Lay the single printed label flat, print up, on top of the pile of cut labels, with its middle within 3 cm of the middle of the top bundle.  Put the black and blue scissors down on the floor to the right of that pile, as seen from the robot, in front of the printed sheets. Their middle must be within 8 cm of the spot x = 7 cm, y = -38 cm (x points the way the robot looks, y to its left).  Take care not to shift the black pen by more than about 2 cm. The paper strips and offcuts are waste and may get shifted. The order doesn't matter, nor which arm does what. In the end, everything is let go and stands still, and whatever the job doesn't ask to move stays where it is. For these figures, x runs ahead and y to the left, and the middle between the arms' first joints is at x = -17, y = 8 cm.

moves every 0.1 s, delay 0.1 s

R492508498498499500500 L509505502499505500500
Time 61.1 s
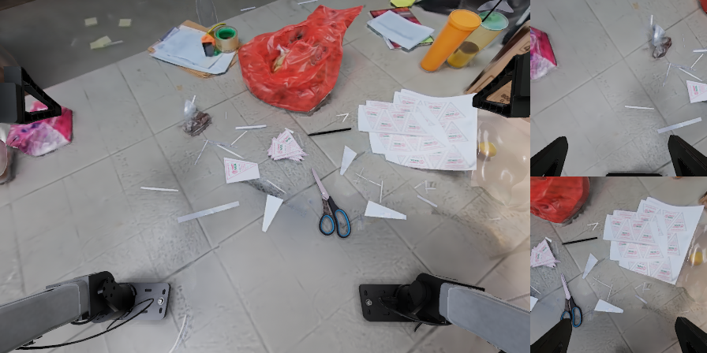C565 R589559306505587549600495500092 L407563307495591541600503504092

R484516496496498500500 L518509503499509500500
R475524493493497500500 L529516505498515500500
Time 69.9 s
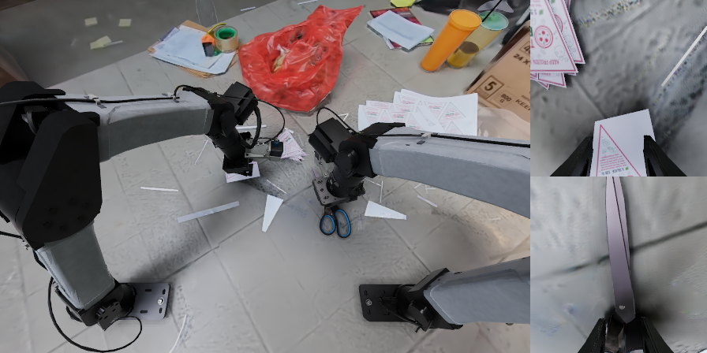C565 R543636295504600497596497526033 L488636322522597503500503400046

R499476502 L497475499
R497464505 L500463502
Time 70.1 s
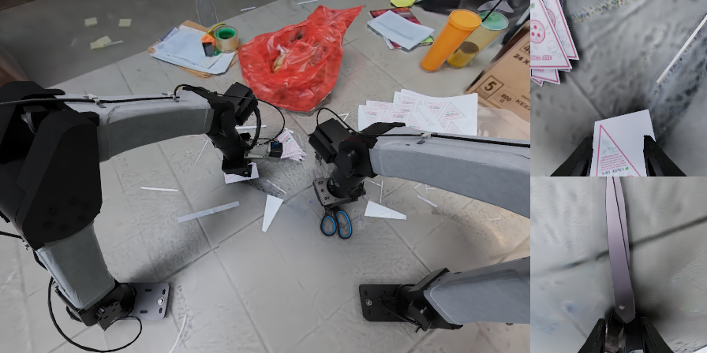C565 R544635293506600494596496526033 L486636319518598499500499400046

R495468509505500503500 L505464509504500497500
R494477510506500504500 L511466515507500494500
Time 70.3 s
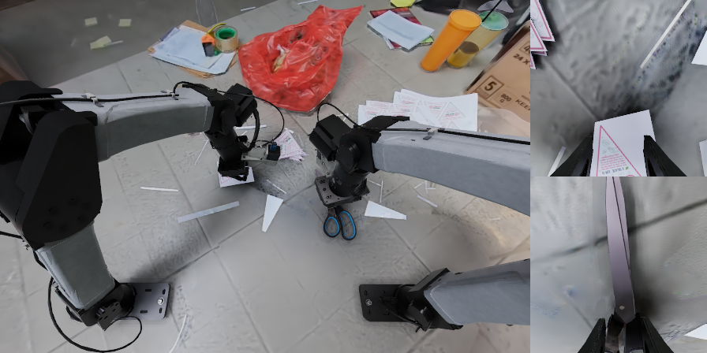C565 R544631293506600494596496526033 L484635318515599496500496400046

R497487506504500502500 L511470515508500493500
R498490504503500502500 L510471513507500494500
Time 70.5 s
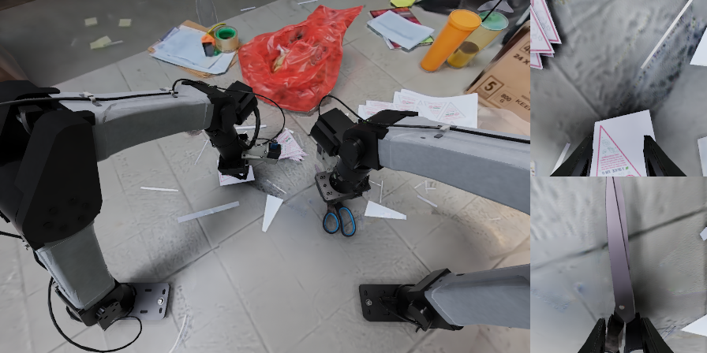C565 R543629294505600495596497526033 L485634318515599496500496400046

R497490505503500502500 L510471513507500494500
R497490505503500502500 L510471513507500494500
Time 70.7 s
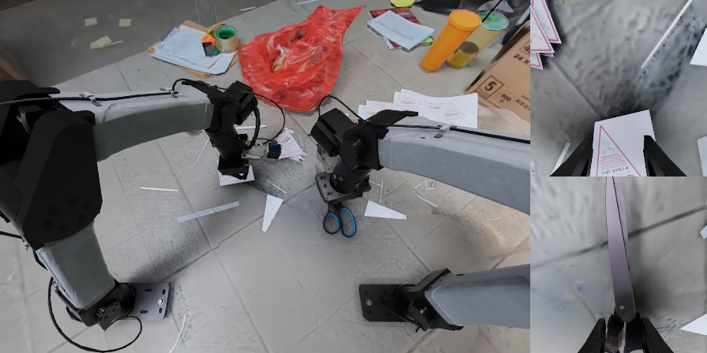C565 R543629294505600495596497526033 L485634318515599496500496400046

R497491504503500502500 L509474511507500494500
R498494503 L506479507505500495500
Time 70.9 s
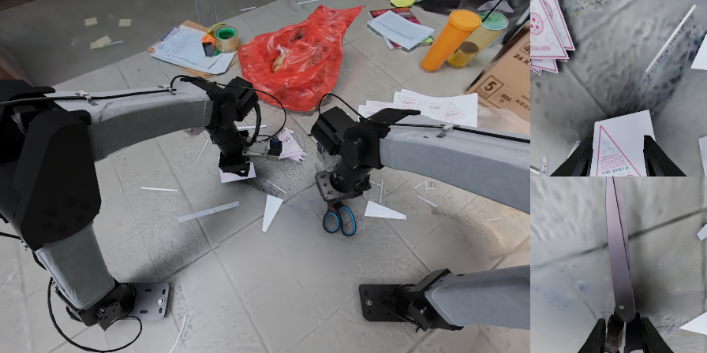C565 R543628295504600497596497526033 L486631320517599499500499400046

R499497501 L504487504502500497500
L502495502
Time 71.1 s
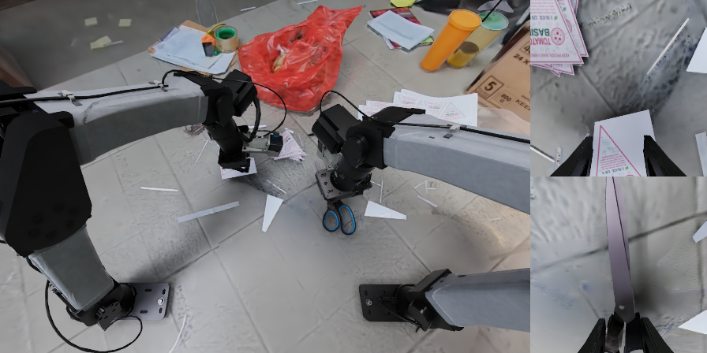C565 R543627295503600498596498526033 L487627322519598503500503400046

hold
L500502499
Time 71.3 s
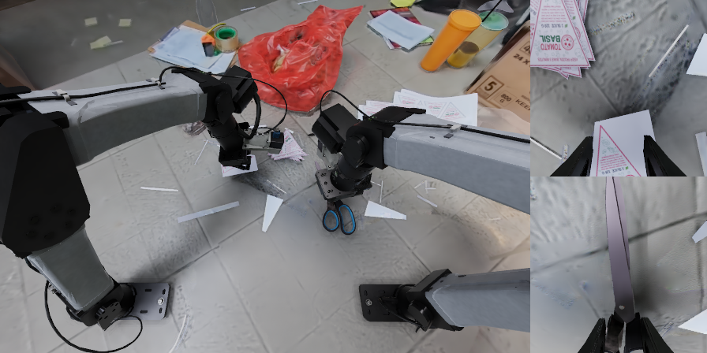C565 R543627295503600498596498526033 L487626322520598503500503400046

L500502499
L500502499
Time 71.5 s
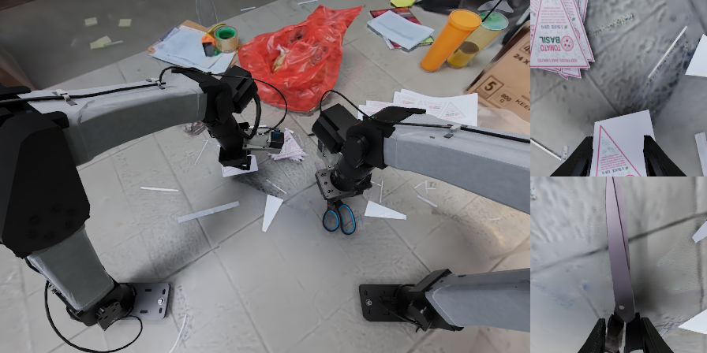C565 R543627295503600498596498526033 L487626322520598502500502400046

L499502499
L499502500
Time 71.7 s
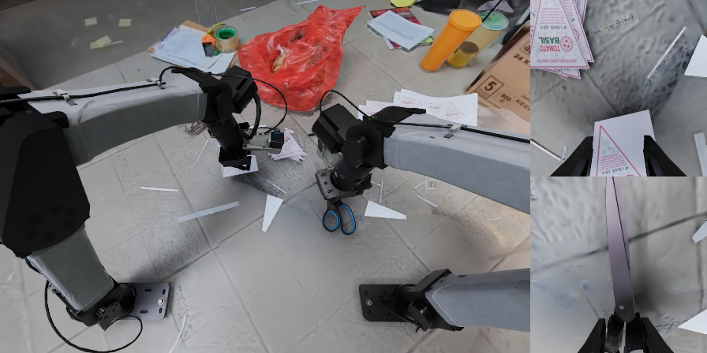C565 R543627295503600498596498526033 L487626321520598502500502400046

L499502500
L500502500
L500502500
L500502500
L500502500
L500502500
L500502500
L500502500
hold
R514497500500499500500 L510498506500496500500
R527493499500498500500 L520494513500492500500
R539492498500496500500 L529493518500488500500
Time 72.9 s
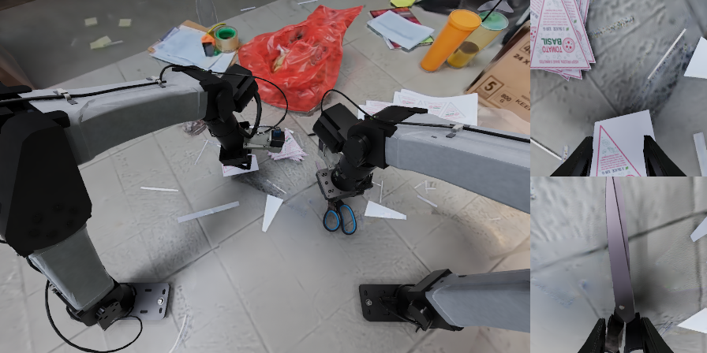C565 R545625296502600499597498525033 L490624324521598503503502400046

R544496494499494499500 L534496518499486501500
R547501489497492498500 L533498518499484502500
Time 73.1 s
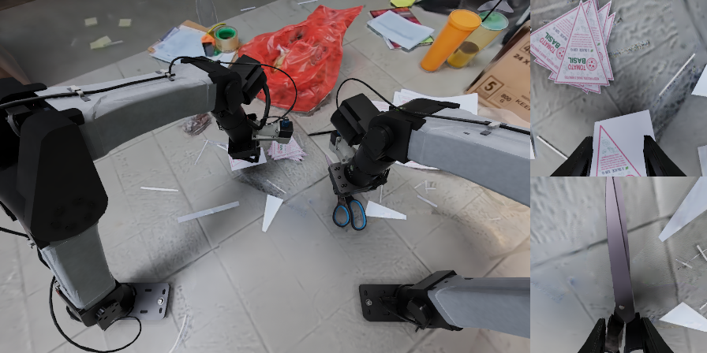C565 R550622297501600501597499524033 L494623326522597504506503400046

R534505488496492498500 L522502513499487502500
R533506489497491498500 L521504514500486502500
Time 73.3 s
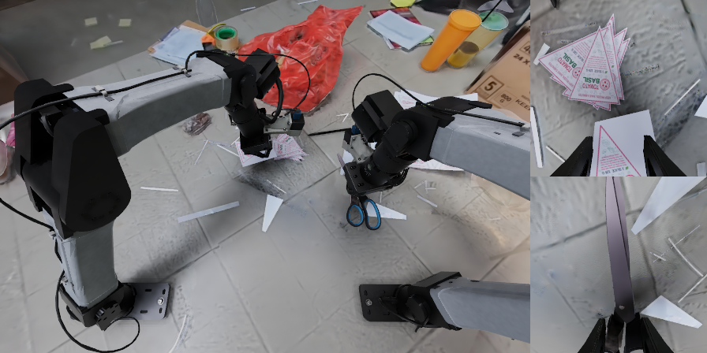C565 R557621297502600501597498525033 L500622329522597505513502401046

R537506489496491498500 L524504516500485503500
R545506488496491498500 L531505520500484503500
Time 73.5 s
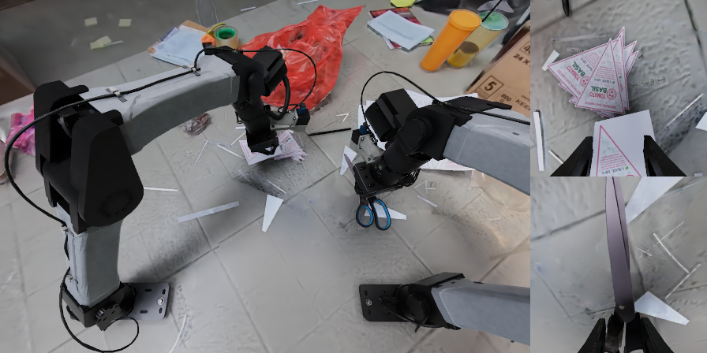C565 R564620297502600501596498527033 L504621332521597506520502402046

R533506489497491499500 L522507514500487503500
R532507488496490499500 L521512514500486502500
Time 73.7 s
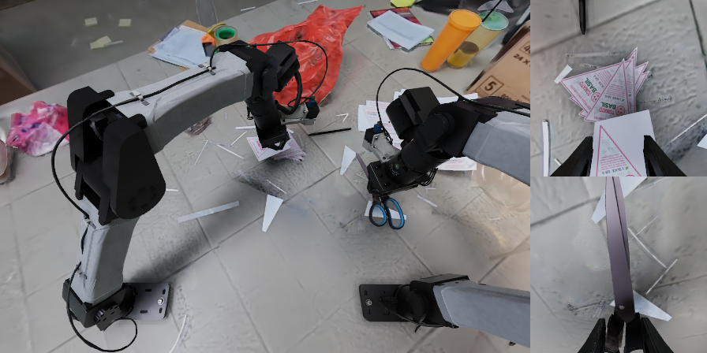C565 R569620297502600502596498528033 L509622334521598507525501403046

R536508487496491499500 L522515517500485503500
R543509487496491499500 L528518520500484502500
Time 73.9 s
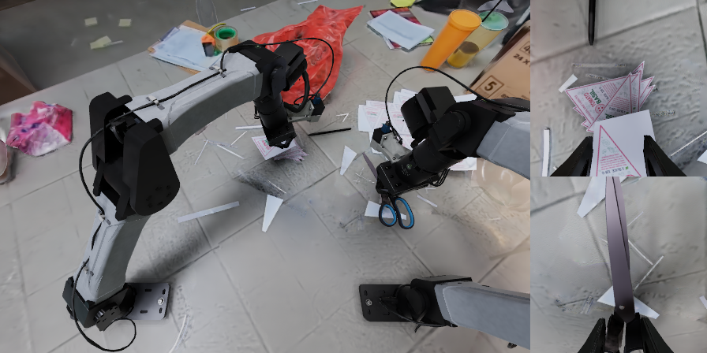C565 R574619296502600502595498530033 L512622337520598508530501405046

R530509487496491499500 L521518513500487503500
R529510487496490499500 L512520507501490502500
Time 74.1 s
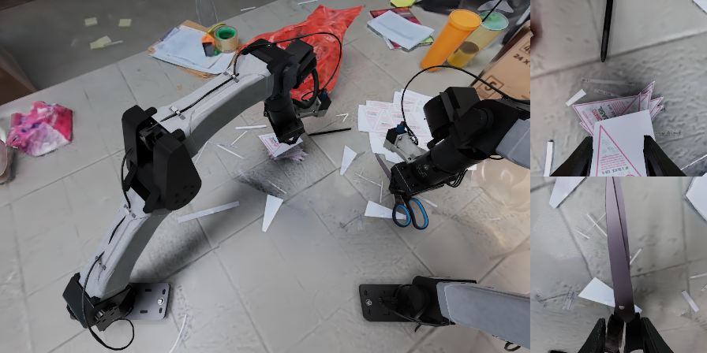C565 R581619296502600502595497531033 L516624340519598508537501407046

R533511487496491500500 L506517506502493502500
R542511487495492500500 L504518505501494502500
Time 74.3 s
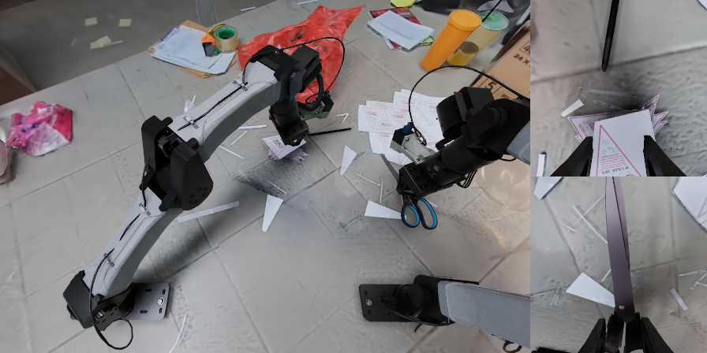C565 R586619296503600502594497533033 L518627341519598509540501409046

R528511488495491500500 L502517502500496503500
R527514490495490500500 L501516501500497503500
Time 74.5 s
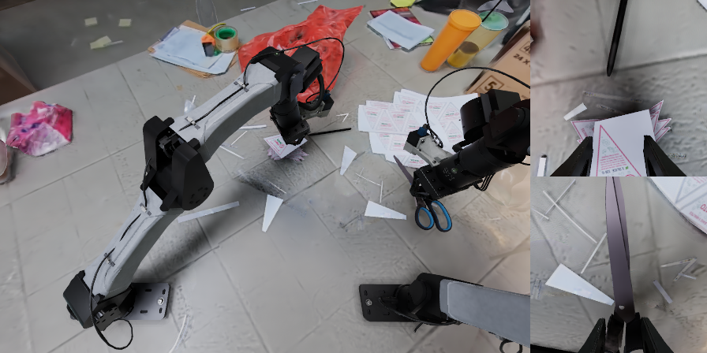C565 R593619294503600502594496534033 L519628341519598510543501410046

R532516492495490501500 L500511500500498503500
R541518493495491501500 L500506500
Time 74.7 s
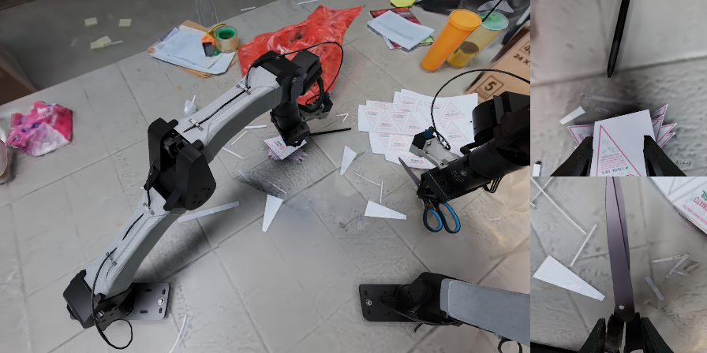C565 R599621293503600501593497536033 L519630342518598510544501410046

R529515496497492501500 L500506500
R527517499498491500500 L500508499
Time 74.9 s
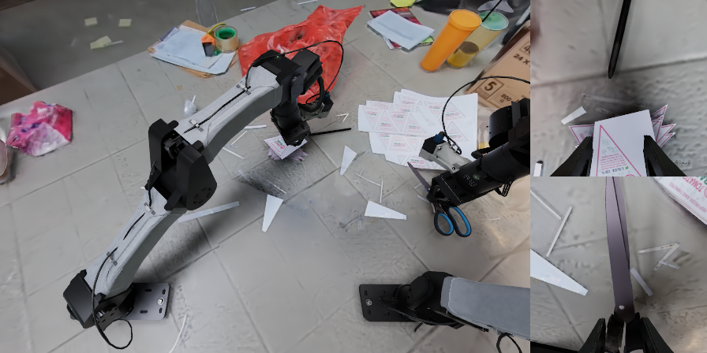C565 R605622292502600499593498538033 L519629342518598510544501410046

R525519499498491500500 L500507499
R526522498497493501500 L500505499
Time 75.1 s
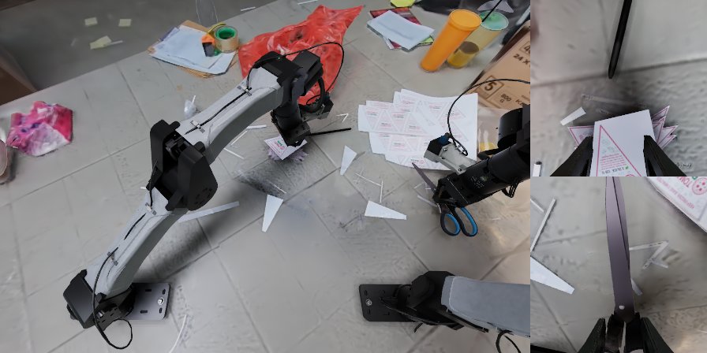C565 R608623292503600501592497540033 L519631342517598510544501410046

R522520497497493501500
R519518498498494501500
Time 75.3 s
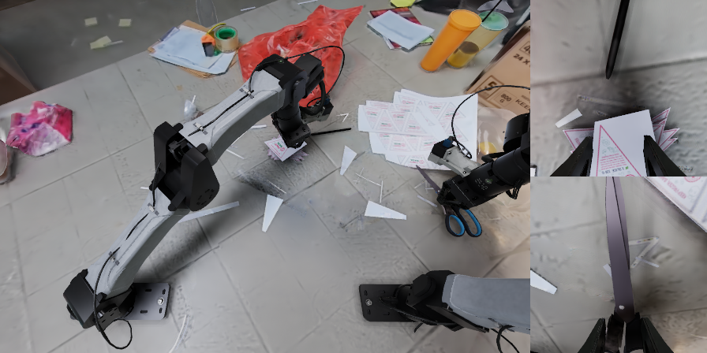C565 R613627292503600500591498542033 L519632341516598510544502410046

R513514498498495501500
R508515498497496501500
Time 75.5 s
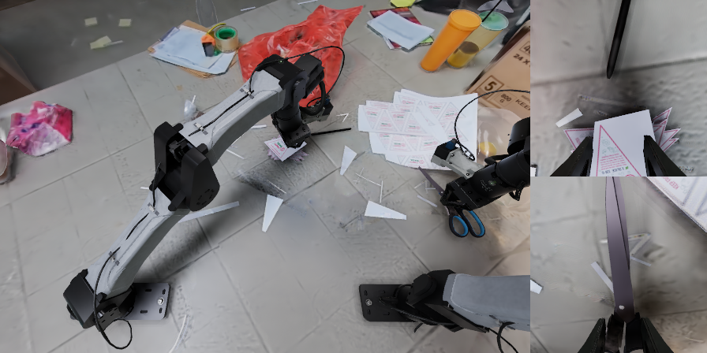C565 R615628292503600500590497543033 L519632341516598510545502410046

R505516499498496501500
R505517499498497501500
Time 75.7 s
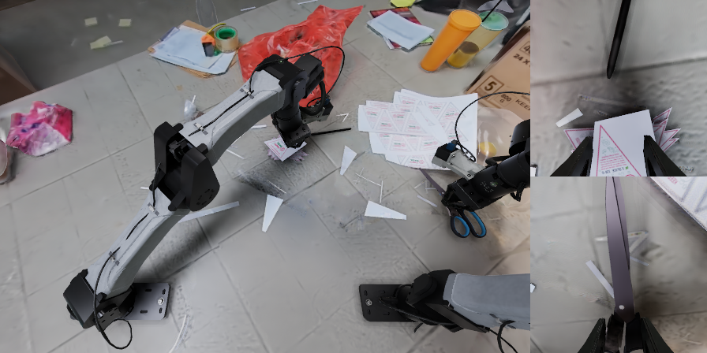C565 R616628292503600500590497544033 L519632341516598510545502410046

R504518496497498501500
R502520494496499502500
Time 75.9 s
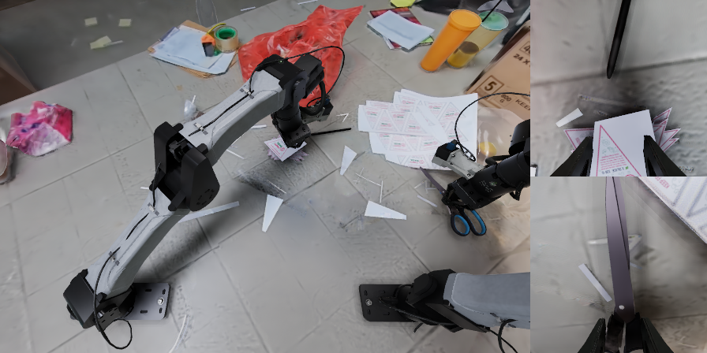C565 R617629293504600502589496545033 L519632341516598510545502410046

R501521493496499502500
R500520491495499503500
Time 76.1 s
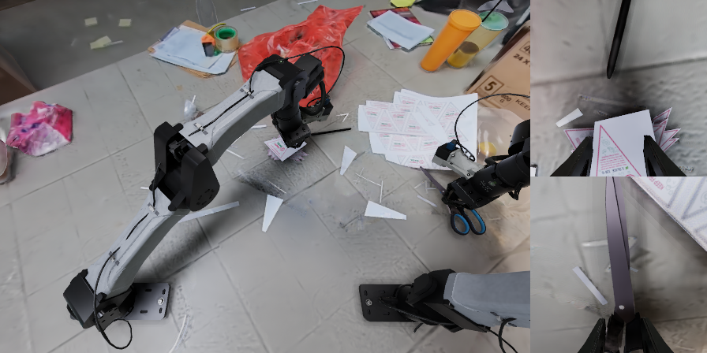C565 R618630294504600502589495545033 L519632341516598510545502410046

R498518490495498503500
R497517489495498503500
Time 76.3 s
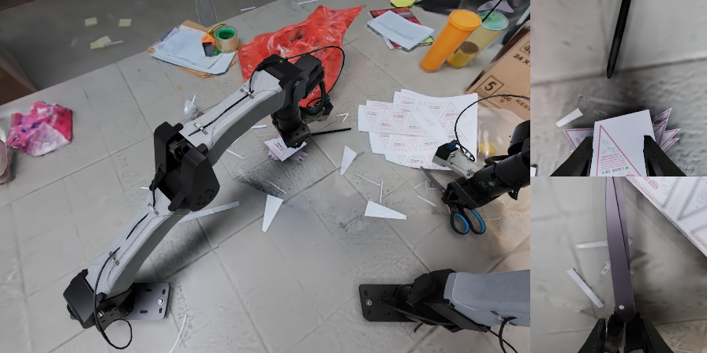C565 R618631294504600502589495545033 L519632341516598510545502410046

R497516490495499503500
R496516490495499503500
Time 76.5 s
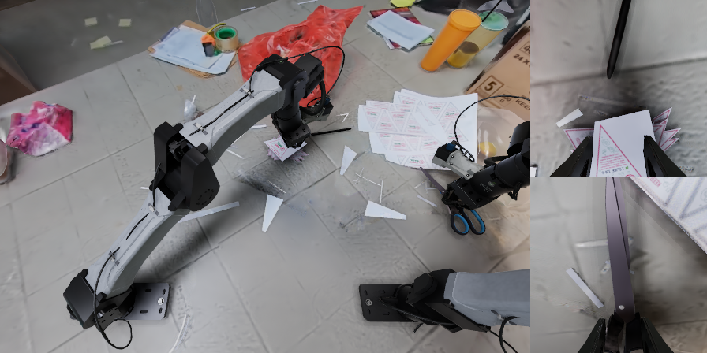C565 R619631294504600502589495545033 L519632341516598510545502410046

R496515490495499503500
R496515490496499503500
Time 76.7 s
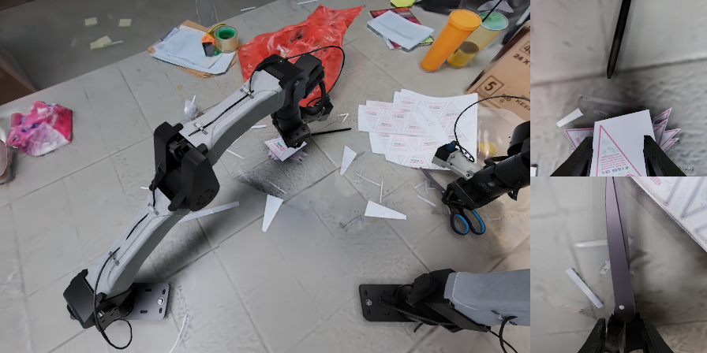C565 R619631294504600502589496545033 L519632341516598510545502410046

R496513491496499502500
R497508493497499501500
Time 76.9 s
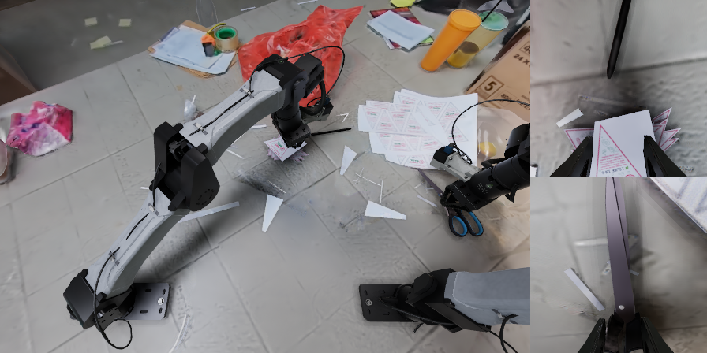C565 R618634292502600499589498546033 L519632341516598510545502410046

R499504497
hold
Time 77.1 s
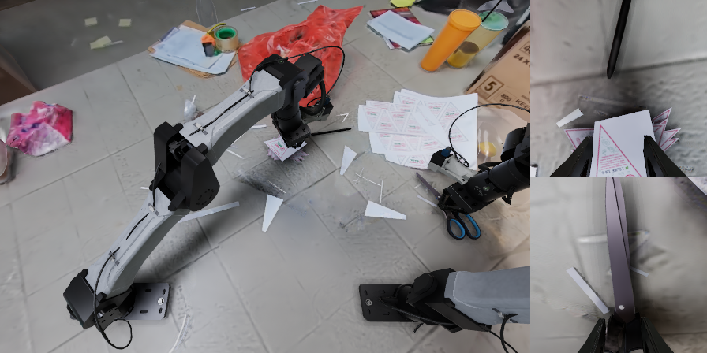C565 R618635292502600499589499546033 L519632341516598510545502410046

hold
hold
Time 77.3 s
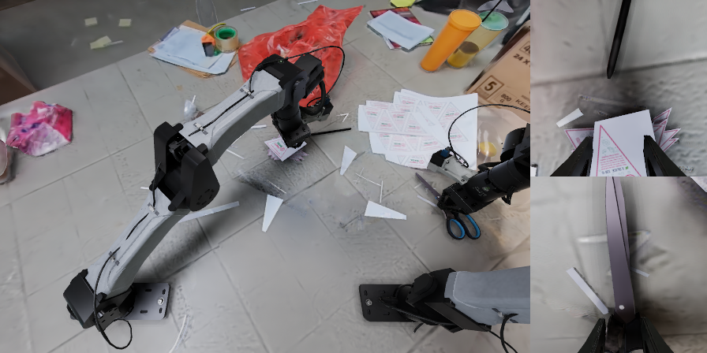C565 R618635292502600499589499546033 L519632341516598510545502410046

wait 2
R500500500500500500538 L500499500501500500540
R500500500500500500538 L500499500501500500540
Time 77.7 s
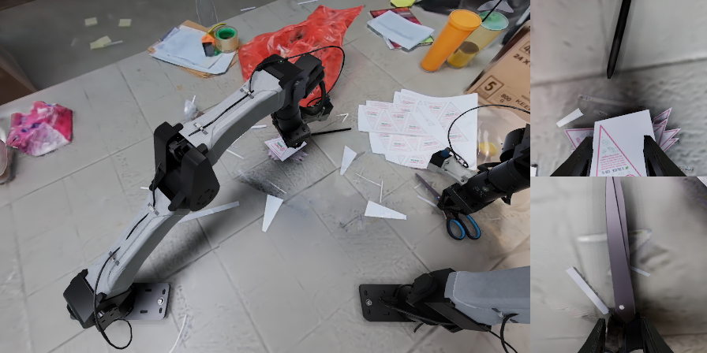C565 R618635291502600498589499546041 L519632341516598510545502410056

R499500500500500500520 L499500499500501500527
L499495499500501500507
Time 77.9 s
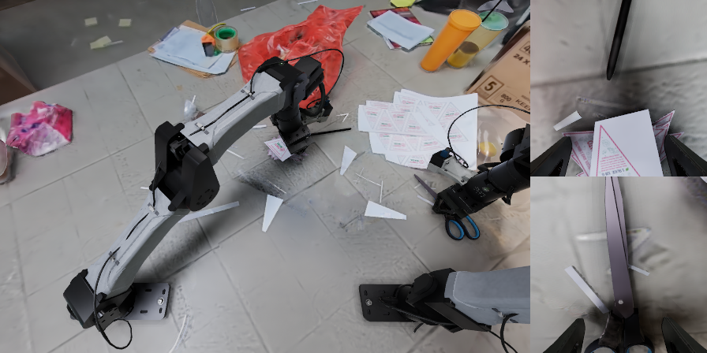C565 R618635291502600498589499546069 L519633341516598510545502410087

L499494500
L500493500
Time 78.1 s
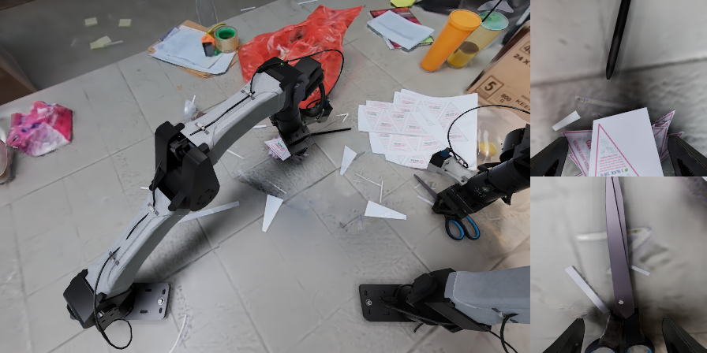C565 R618635291502600498589499546070 L519633341515598510545502410091

L501493501
L501493501
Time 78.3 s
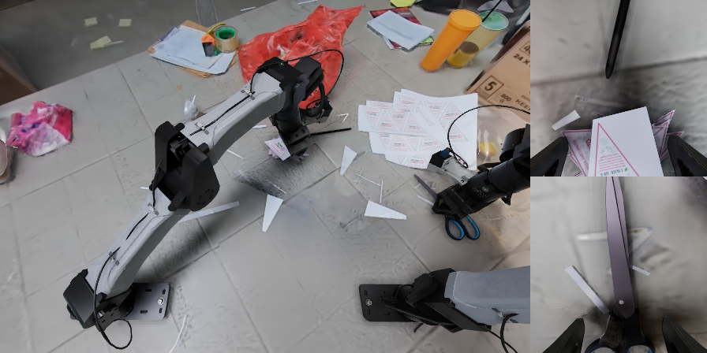C565 R618635291502600498589499546070 L519633341515598510544502410091

R500492501 L501486501
R500485501 L501480502
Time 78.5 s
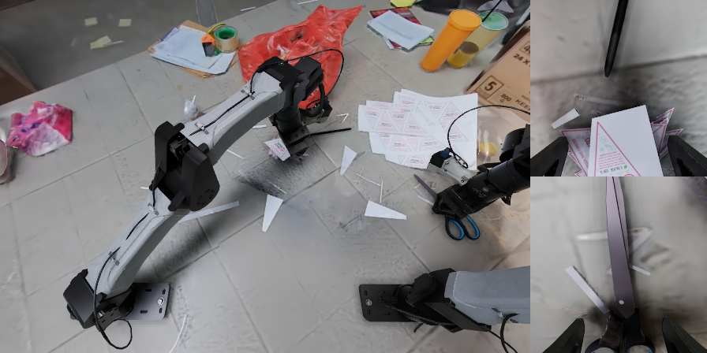C565 R618635291502600498589499546070 L519632341515598509544502410091

R502467502 L497468497
R505448507503500499500 L489466489
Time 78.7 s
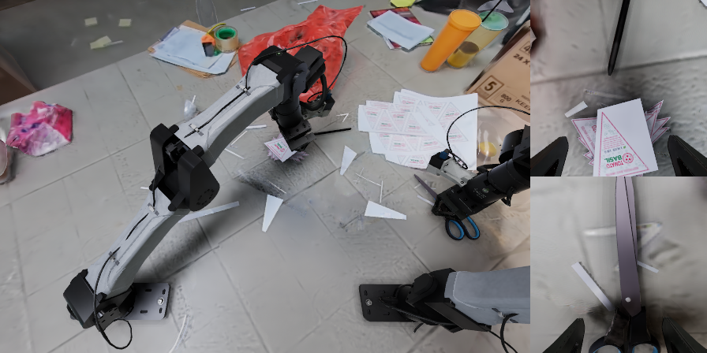C565 R616634288499600493589504546070 L519624341517598512544503410091

R509436513507500496500 L479461479
R510435515508500495500 L475447476502500498500
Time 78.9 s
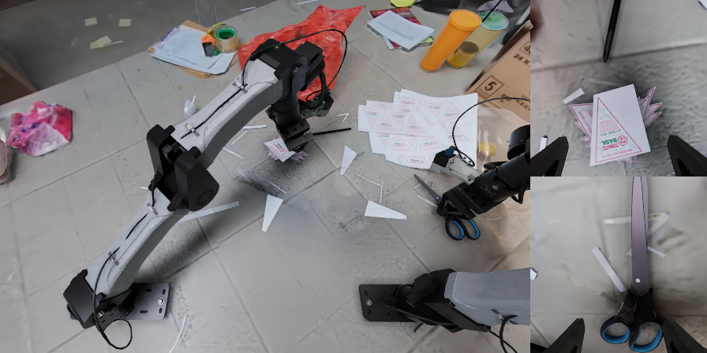C565 R616628289498600492589505546070 L516623338514599508544501410091

R507455511507500496500 L480455480503500497500
R506473510506500496500 L489476490
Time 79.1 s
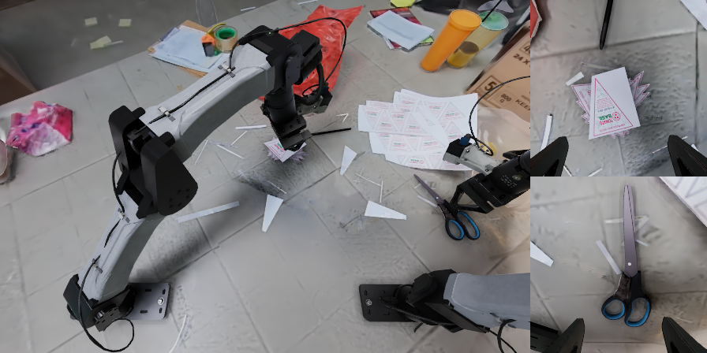C565 R617618290500600495589502546070 L512608333517598512544503410091

R503485506504500498500 L496506497
R503487505504500498500 L496525498495499504500
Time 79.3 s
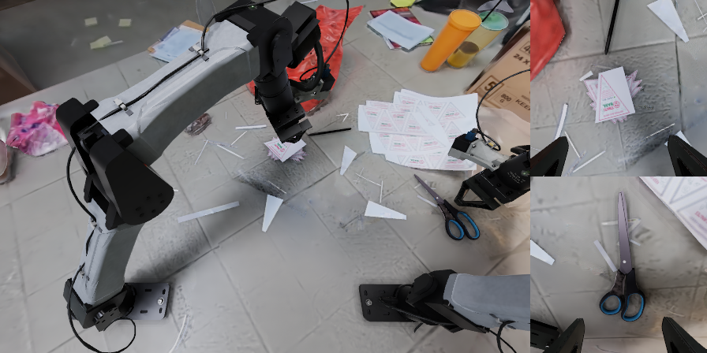C565 R617617291500600496589502546070 L511604333520597514544504410091

R503487506504500498500 L497523499495499504500
R503487506504500498500 L497522499496499504500
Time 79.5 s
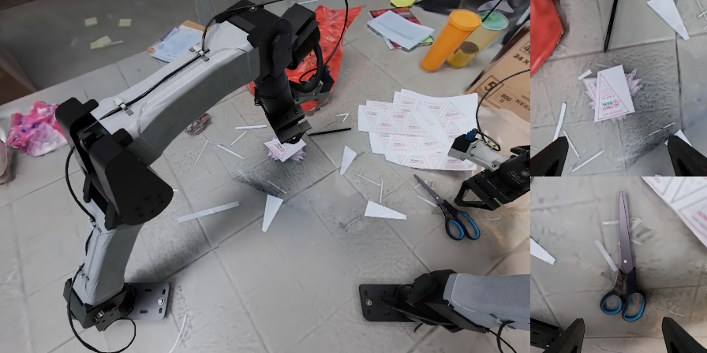C565 R617617291501600496589501546070 L511604333520597514544504410091

R502488505504500498500 L498522499496500504500
R501491503503500499500 L498519499496500503500
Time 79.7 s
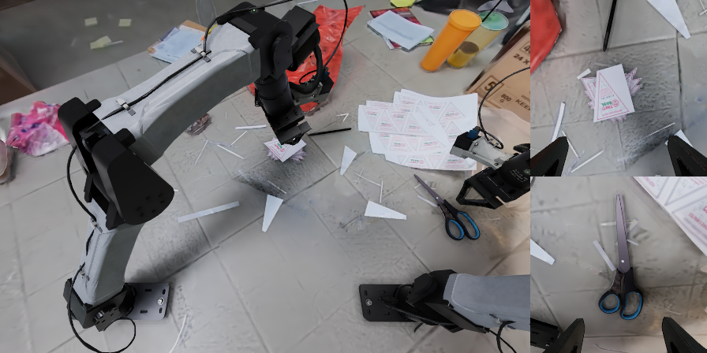C565 R618615292502600498589499546070 L511607333518598513544503410091

R500496502 L499512500498500502500
L499504500
